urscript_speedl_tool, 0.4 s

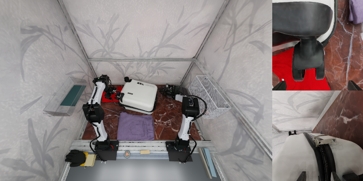R 267 767 646, -80 25 54, 23 97 -12, 31. L -224 689 508, 26 96 13, -33 21 -92, 77. Camera 892, -1 77 64, 100 1 0

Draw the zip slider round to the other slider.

speedl(in_tool([-0.021, -0.072, -0.075, -0.04, 0.32, 0.06]), a=5) # right
rq_move(165) # right
speedl(in_tool([0.004, 0.066, -0.059, 0.15, -0.03, -0.13]), a=5) # left
rq_move(42) # left
